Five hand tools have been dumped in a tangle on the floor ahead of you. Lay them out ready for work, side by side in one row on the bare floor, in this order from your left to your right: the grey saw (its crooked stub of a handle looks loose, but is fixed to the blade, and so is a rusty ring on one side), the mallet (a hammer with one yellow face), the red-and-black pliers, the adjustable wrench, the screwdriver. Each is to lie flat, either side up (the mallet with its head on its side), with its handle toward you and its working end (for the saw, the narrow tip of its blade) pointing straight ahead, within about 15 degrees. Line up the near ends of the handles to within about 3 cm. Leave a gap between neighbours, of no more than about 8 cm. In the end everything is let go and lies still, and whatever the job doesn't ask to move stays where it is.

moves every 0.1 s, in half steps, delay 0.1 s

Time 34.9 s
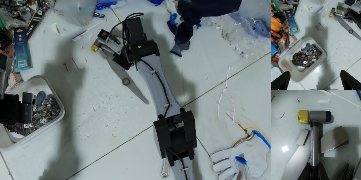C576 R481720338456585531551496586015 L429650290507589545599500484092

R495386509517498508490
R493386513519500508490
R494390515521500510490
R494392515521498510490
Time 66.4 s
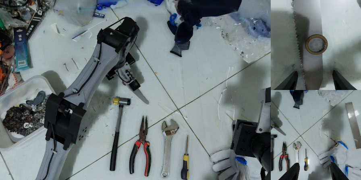C576 R564650270508587549598501482057 L486724321494600502419496441065

L503512510504500500460
L501512506502500500460
L498512504502500500465
L498512504502500500465
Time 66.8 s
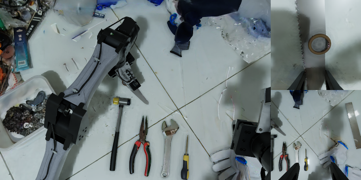C576 R564650270508587549598501482057 L486724322494600503419497441036

L498512504502500500465
L501492510506500497490
L504474516509500495490
L506452517515500494490
L508430519519500492490
L503414512519500492490
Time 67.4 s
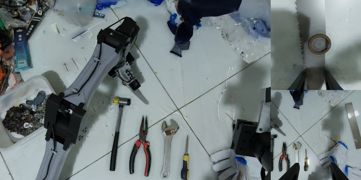C576 R564650270508587549598501482057 L486724322494600503419497441036

L501396506519500492490
L503398510519500492490
L503410512517500492490
L501428510515500494490
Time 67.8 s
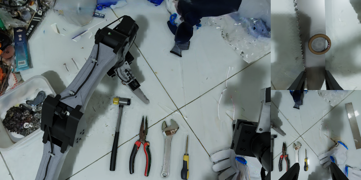C576 R564650270508587549598501482057 L486720321495600505419499441036

L503436510513500494490
L503436512513500494490
L503436512513500494490
L503438512513500494490
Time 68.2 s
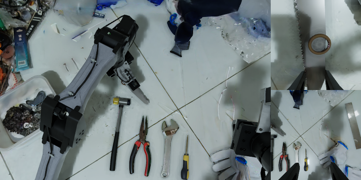C576 R564650270508587549598501482057 L486718321495600505419499441036

L506448513513500494490
L503466512509500495490
L503490506
L500508504
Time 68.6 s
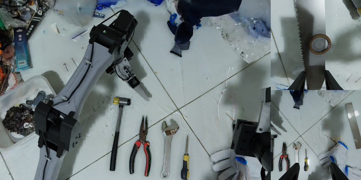C576 R564650270508587549598501482057 L486710323498599512419505441036

L500512502
L500512502
L500512502
L500512502
L500510502
L500510502
L500510502
L500510502
L500510502
L500510502
L500510502
L500510502
L500510502
L500508502
L500506502
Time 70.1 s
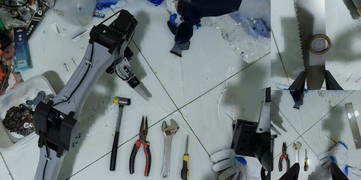C576 R564650270508587549598501482057 L486711323498599511419505441036

hold
hold
hold
hold
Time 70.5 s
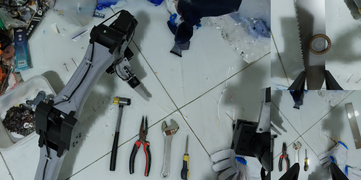C576 R564650270508587549598501482057 L486711323498599511419505441036

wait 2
L498474486500484502490
L497450472498468502490
L492422447496436500490
L489398421496410500490
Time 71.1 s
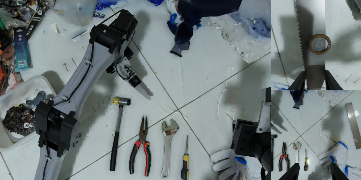C576 R564650270508587549598501482057 L486710323497599512424505436036

L482408397494390501490
L477412388496380500490
L471432385496374500490
L469454389496370500490
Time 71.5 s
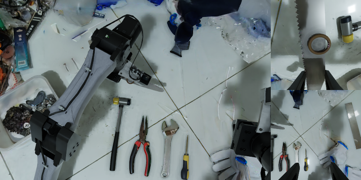C576 R564650270508587549598501482057 L487702313493600506461503408036

L469470391496370500490
L474472394498368500490
L478468400504368498490
L483466405508368497490
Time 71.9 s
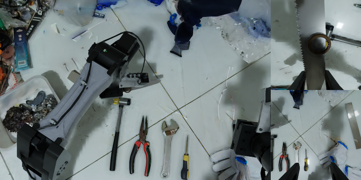C576 R564650270508587549598501482057 L483701299488599496519498402036

L481470408507368495490
L479474408507368491490
L467478407507368489490
L459480408507370489490
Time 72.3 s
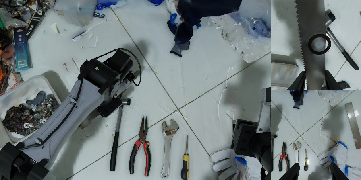C576 R564650270508587549598501482057 L477700288489599492571502430036

L464500430510378485490
L470522449514386482490
L488548483516416480490
L507562509518442482490
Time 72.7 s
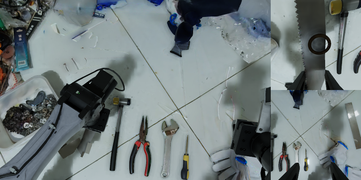C576 R564650270508587549598501482057 L468703277496600492597502476036

L516566518514466484490
L514566513511478487490
L506560499503484492490
L501558492498488496490
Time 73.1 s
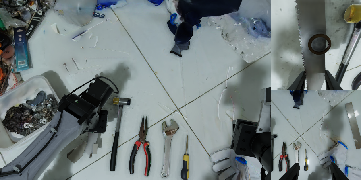C576 R564650270508587549598501482057 L468713278501600497600499491036

L499550488496490496490
L496542486494490499490
L494532481492492499490
L493526477490492501490
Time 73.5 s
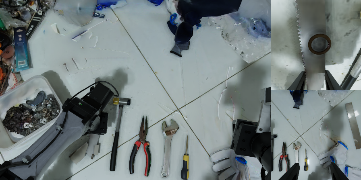C576 R564650270508587549598501482057 L467721277500600496600500493036

L491518477492492501490
L494512481494492499490
L496506482494492499490
L496504484494492499490
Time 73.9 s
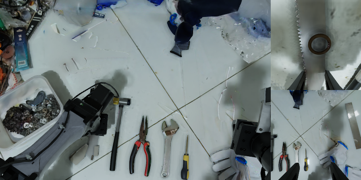C576 R564650270508587549598501482057 L466723276499600494600500493036

L496504484494492499490
L496504484494492499490
L496504484494492499490
L497500488496494498490
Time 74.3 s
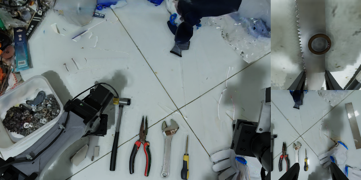C576 R564650270508587549598501482057 L466724275500600493600500494036

L497498494
L497498494
L495498494
L497498494
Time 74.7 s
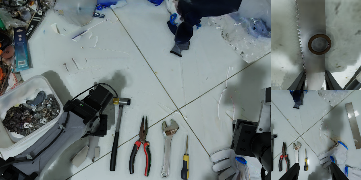C576 R564650270508587549598501482057 L466724275501600493600499496036

L497498494
L498498496
L498498496
L498498496
L498498496
L498498498
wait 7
L500498500500502502524
L500498500500500502524
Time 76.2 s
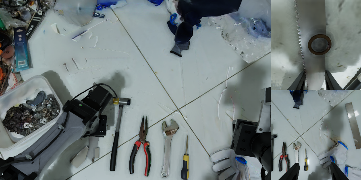C576 R564650270508587549598501482057 L466724274501600492600499497037

L500498500500500502521
L503498506
L505498507
L505498507
